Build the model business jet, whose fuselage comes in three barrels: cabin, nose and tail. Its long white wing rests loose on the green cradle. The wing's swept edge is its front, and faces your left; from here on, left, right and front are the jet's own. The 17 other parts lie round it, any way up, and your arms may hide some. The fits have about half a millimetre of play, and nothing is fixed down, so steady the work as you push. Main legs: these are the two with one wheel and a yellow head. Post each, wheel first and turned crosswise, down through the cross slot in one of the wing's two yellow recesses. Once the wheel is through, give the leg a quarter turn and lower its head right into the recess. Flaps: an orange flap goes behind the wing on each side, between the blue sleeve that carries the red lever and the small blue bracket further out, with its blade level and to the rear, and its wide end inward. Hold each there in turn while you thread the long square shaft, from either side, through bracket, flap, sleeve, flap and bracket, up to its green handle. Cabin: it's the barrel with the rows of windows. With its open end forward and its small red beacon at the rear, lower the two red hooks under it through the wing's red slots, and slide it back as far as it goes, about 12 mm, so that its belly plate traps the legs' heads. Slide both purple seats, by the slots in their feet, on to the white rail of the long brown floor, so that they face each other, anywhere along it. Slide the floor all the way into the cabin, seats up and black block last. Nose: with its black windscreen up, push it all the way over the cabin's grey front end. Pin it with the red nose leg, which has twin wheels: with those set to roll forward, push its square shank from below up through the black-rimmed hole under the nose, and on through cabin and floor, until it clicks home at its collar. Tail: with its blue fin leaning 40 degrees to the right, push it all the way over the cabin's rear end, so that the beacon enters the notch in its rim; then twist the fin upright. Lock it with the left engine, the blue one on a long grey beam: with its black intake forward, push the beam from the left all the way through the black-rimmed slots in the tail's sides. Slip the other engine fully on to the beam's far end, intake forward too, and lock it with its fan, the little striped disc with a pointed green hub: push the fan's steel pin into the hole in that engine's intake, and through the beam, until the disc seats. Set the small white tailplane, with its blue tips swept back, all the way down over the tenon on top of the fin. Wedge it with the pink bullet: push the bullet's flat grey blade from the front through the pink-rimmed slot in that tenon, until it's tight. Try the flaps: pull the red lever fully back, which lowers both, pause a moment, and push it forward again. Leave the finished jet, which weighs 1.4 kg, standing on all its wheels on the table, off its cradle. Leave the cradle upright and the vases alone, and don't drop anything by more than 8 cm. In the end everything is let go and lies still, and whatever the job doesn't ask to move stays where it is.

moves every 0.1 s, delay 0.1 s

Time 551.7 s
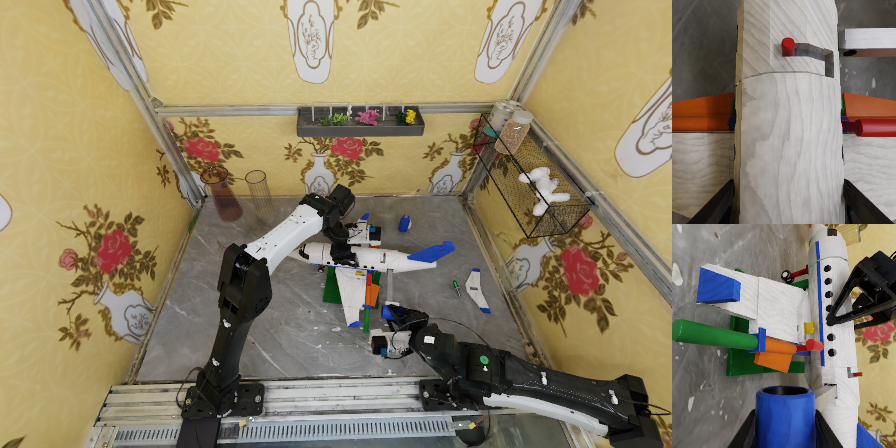C550 R538677319452542577506414551036 L519676362551586494487501401068

R502502504 L498510496499504502490
R501502503 L498510496499504502490
R501502503 L498510496499504502490
R500502503 L497510496499504502490
R500502502 L497510496499504502490
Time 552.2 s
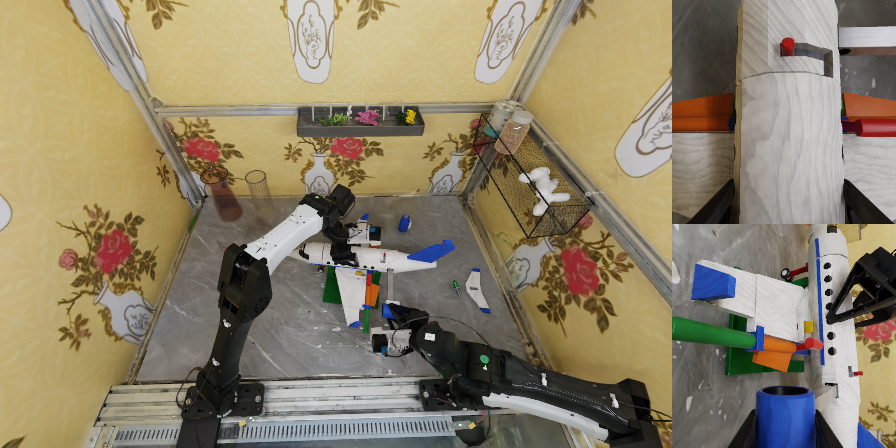C550 R538677320452542577507414551036 L519676362551586494487501401068

R500502502 L498510496499504502490
R501502501 L498510496499504502490
R501502501 L497510496499504502490
R501502501 L498510496499504502490
R501502500 L498510496499504502490
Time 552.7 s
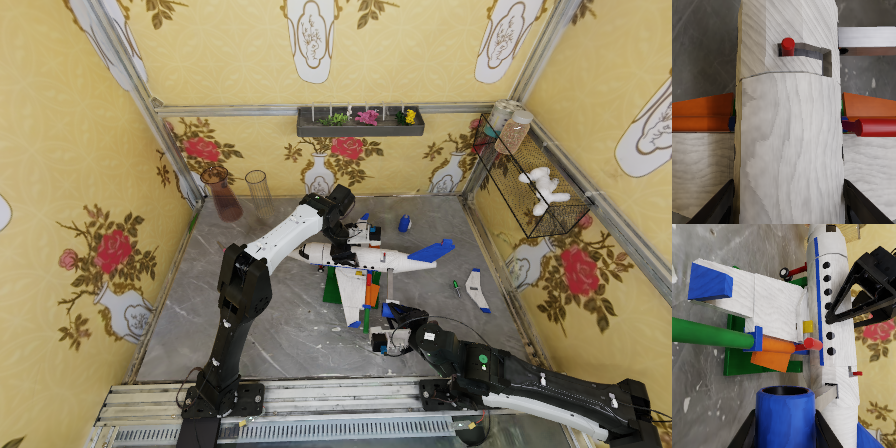C550 R538677320452542577507414550036 L519676362551586494487501401068

L497510496499504502490
L497510496499504502490
L497510496499504502490
L498510496499504502490
L498510496499504502490
L498510496499504502490
L498510496499504502490
L498510496499504502490
R501501501 L497510496499504502490
R501502501 L498510496499504502490
R501502501 L498510496499504502490
R500502502 L498510496499504502490
R500502502 L497510496499504502490
R500502503 L497510496499504502490
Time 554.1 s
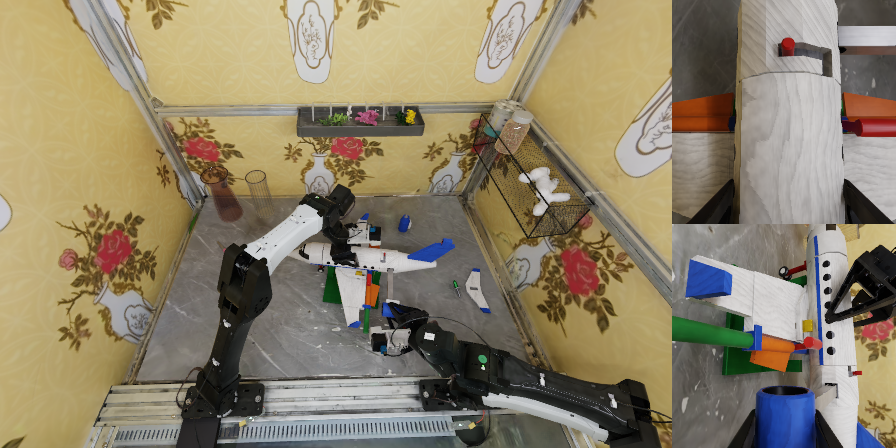C550 R538677321453541578507414550036 L519676362551586494487501401068

R500502503 L498510496499504502490
R500502503 L498510496499504502490
R500502503 L497510496499504502490
R500501503499500501490 L498510496499504502490
R500501504 L498510496499504502490
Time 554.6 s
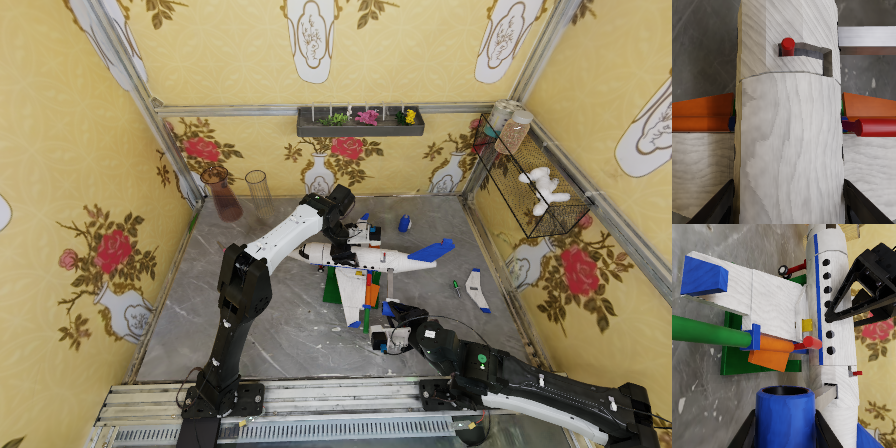C550 R538678322453541578507414550036 L519676362551586494487501401068

R500501504 L498510496499504502490
R500501504 L497510496499504502490
R500501504 L497510496499504502490
R500501504 L498510496499504502490
R500501504 L498510496499504502490
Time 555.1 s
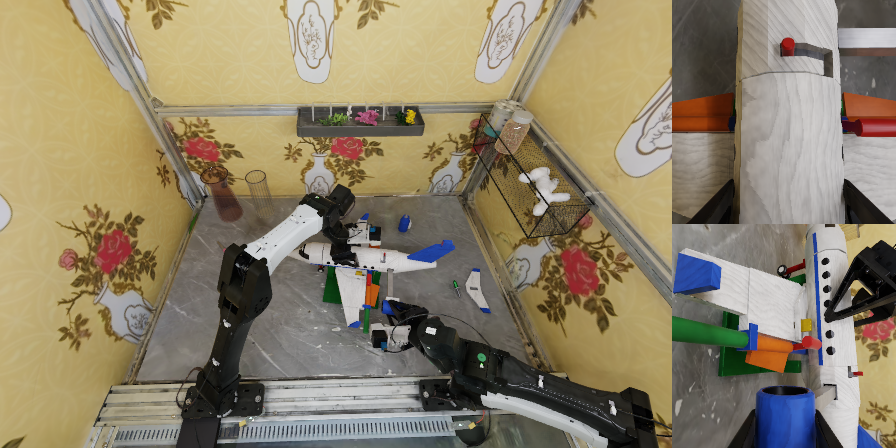C550 R538678323452541578507414550036 L519676362551586494487501401068

R500500504 L498510496499504502490
R501501504 L497510496499504502490
R500501503 L498510496499504502490
L498510496499504502490
L497510496499504502490
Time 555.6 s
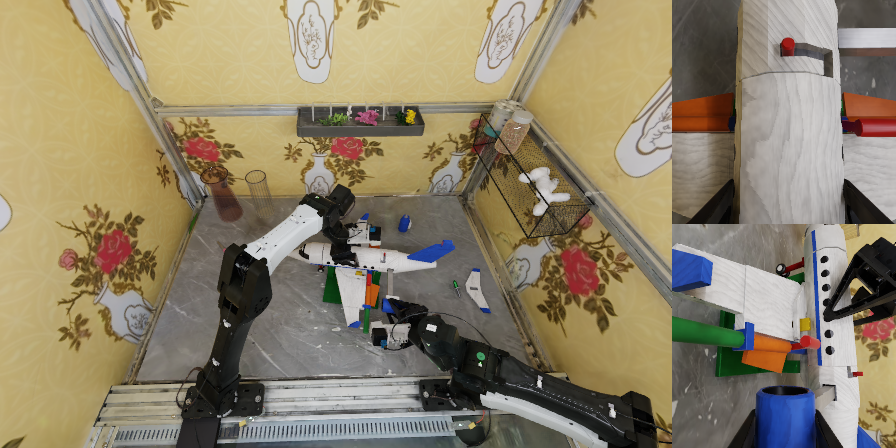C550 R538678324452541578507414550036 L519676362551586494487501401068

L497510496499504502490
L497510496499504502490
L497510496499504502490
L498510496499504502490
L497510496499504502490
L498510496499504502490
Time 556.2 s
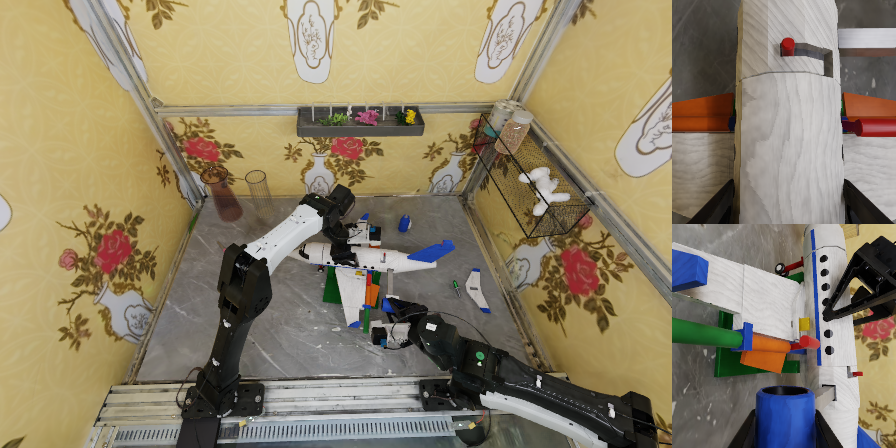C550 R538678324452541578508414550036 L519676362551586494487501401068

L498510496499504502490
L497510496499504502490
L497510496499504502490
L498510496499504502490
R500500501 L498510496499504502490
R500500502 L498510496499504502490
R500500503 L497510496499504502490
R500500503 L497510496499504502490
R500500503 L498510496499504502490
R500500504 L498510496499504502490
R500500504 L497510496499504502490
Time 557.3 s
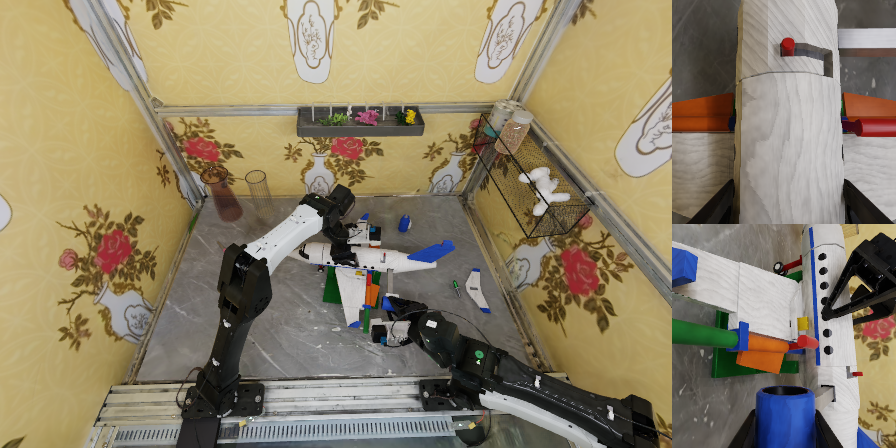C550 R538678326452541578508414550036 L519676362551586494487501401068

R500500504 L497510496499504502490
R500500504 L497510496499504502490
R500500504 L498510496499504502490
R500500505 L498510496499504502490
R500500505501500500490 L498510496499504502490
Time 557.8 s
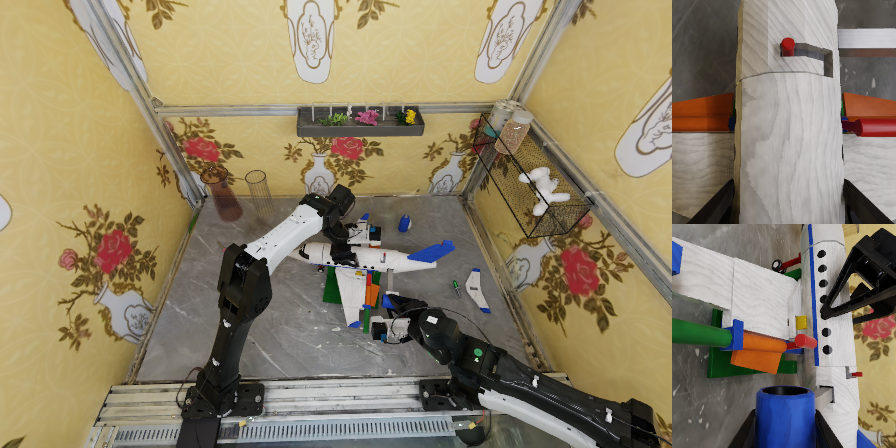C550 R539678327452541578508414550036 L519676362551586494487501401068

R500500506 L497510496499504502490
R500499506 L497510496499504502490
R500499507 L498510496499504502490
R500499507 L498510496499504502490
R500499507 L498510496499504502490
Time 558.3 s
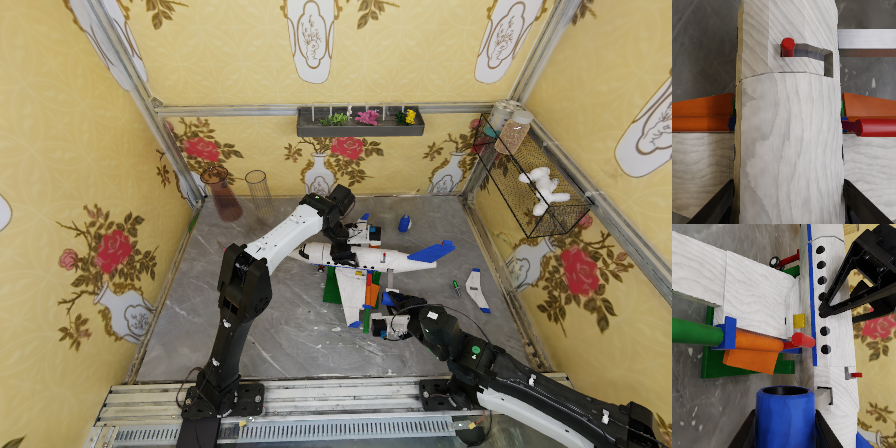C550 R539678329453541578507414550036 L519676362551586494487501401068

R500499507 L497510496499504502490
R500499507 L498510496499504502490
R500499506 L497510496499504502490
R499498505 L497510496499504502490
R499498503 L497510496499504502490
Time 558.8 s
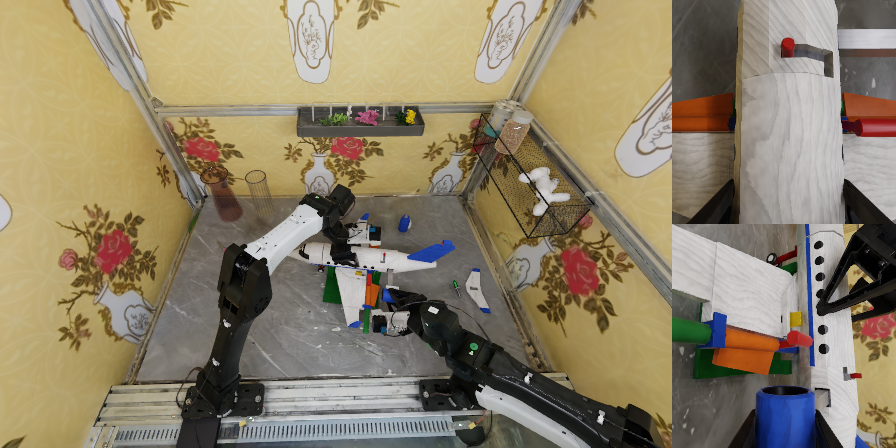C550 R539678331453541578507414550036 L519676362551586494487501401068

R499498502 L498510496499504502490
R499498501 L498510496499504502490
R499498501 L498510496499504502490
R499498501 L497510496499504502490
R499498501 L498510496499504502490
R499498501 L498510496499504502490
R499498501 L497510496499504502490
R499498501 L497510496499504502490
R499498501 L497510496499504502490
R499498501 L498510496499504502490
R499498500 L498510496499504502490
R499498502 L497510496499504502490
R499498503 L498510496499504502490
R499498504 L497510496499504502490
R499498504 L497510496499504502490
